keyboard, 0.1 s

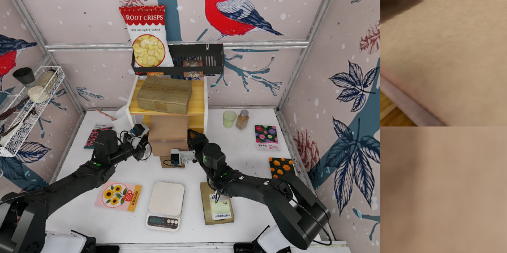R -6 652 502, -45 12 89, -2 -99 12, 50. L -165 654 499, 66 26 70, 67 20 -71, 0. Camera 876, -1 76 65, 100 1 0

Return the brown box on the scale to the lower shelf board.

R> d7 f4 w5 e2 L> a5 f5 w4 k1 q1 j1
